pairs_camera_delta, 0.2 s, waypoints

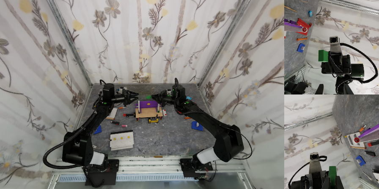R 77 15 797, -82 -15 56, 15 88 46, 8. L -37 11 760, 93 -12 35, 11 -82 -56, 27. Camera 893, 1 -64 -77

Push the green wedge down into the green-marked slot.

R: position x=-12 y=-41 z=-19 rotation rx=+2.4 ry=-4.3 rz=+8.4 grip=-8 | L: position x=+21 y=-29 z=+4 rotation rx=-5.0 ry=+0.2 rz=-7.6 grip=-1
